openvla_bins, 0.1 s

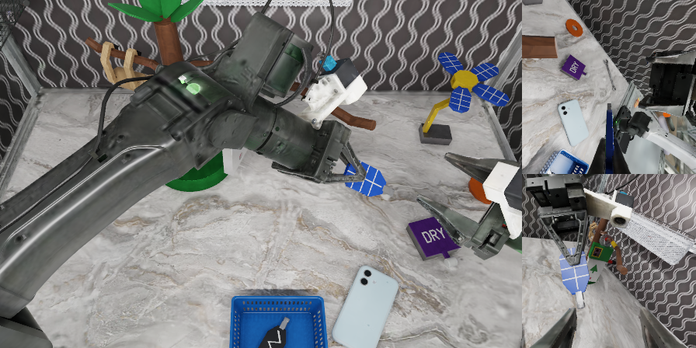R 219 8 482, -76 -51 41, 59 -81 8, 59. L 118 -1 495, 82 35 45, 44 12 -89, 5. Camera 714, 1 -57 -82

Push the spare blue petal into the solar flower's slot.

133 124 129 125 132 141 165 128 128 128 128 128 128 0
